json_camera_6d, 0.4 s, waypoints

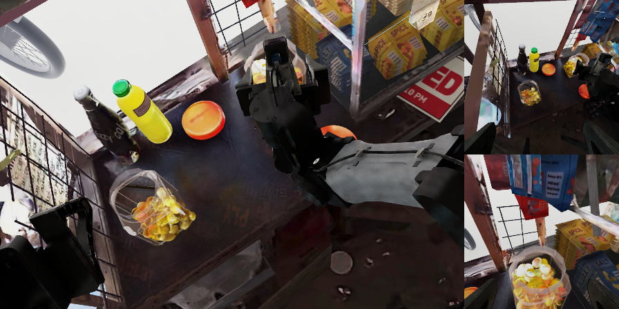R 77 -142 703, -5 -79 61, 97 -17 -15, 92. L -169 62 370, 3 -44 90, 93 -32 -19, 92. Camera 744, -21 -42 -88
{"right": {"position": [0.077, -0.142, 0.703], "rotation": [-0.229, -0.582, -0.780, 0.972, -0.175, -0.155], "gripper": 0.092}, "left": {"position": [-0.169, 0.062, 0.370], "rotation": [-0.373, -0.837, -0.400, 0.927, -0.324, -0.187], "gripper": 0.092}}

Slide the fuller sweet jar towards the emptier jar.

{"right": {"position": [0.074, -0.175, 0.762], "rotation": [-0.228, -0.581, -0.781, 0.972, -0.175, -0.154], "gripper": 0.092}, "left": {"position": [-0.169, 0.062, 0.370], "rotation": [-0.373, -0.837, -0.400, 0.927, -0.324, -0.187], "gripper": 0.092}}
